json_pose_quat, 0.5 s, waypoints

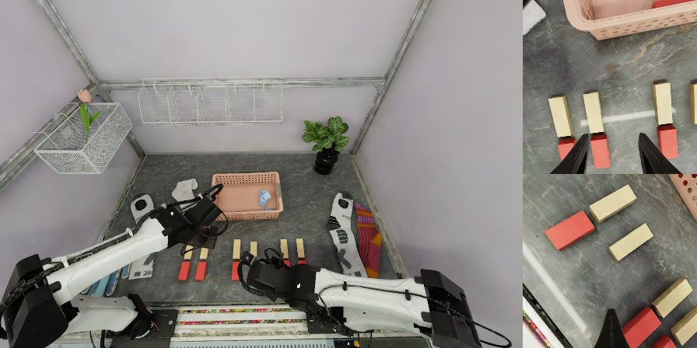R 123 -78 79, 42 29 -86, 80 -57 20, 0. L 230 119 108, 28 -6 -96, -16 -99 1, 48. Camera -50 -63 790, 64 -1 -77, -2 -100 0
{"right": {"position": [0.123, -0.078, 0.079], "rotation": [0.026, -0.847, -0.463, -0.262], "gripper": 0.000}, "left": {"position": [0.230, 0.119, 0.108], "rotation": [0.017, 0.986, -0.076, 0.145], "gripper": 0.048}}

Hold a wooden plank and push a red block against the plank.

{"right": {"position": [0.109, -0.046, 0.070], "rotation": [0.040, -0.744, -0.579, -0.332]}, "left": {"position": [0.230, 0.044, 0.078], "rotation": [0.009, 0.988, -0.011, 0.155]}}
